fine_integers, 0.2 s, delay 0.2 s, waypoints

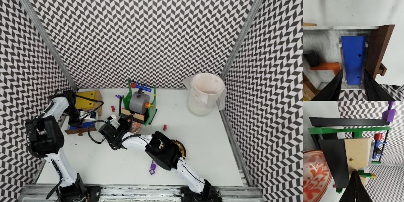R 383 69 139, 92 -36 -13, 12 -7 99, 0. L 368 391 81, 0 0 -100, -99 -16 0, 48. Camera -103 -68 887, 63 2 -78, 1 -100 -1
38307,6884,13913,14889,9933,8935,0,36782,39115,8090,23908,-20375,-75,4780

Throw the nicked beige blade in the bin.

38319,6912,13661,14851,9954,8882,0,36773,39093,7997,23920,-20386,-83,4750
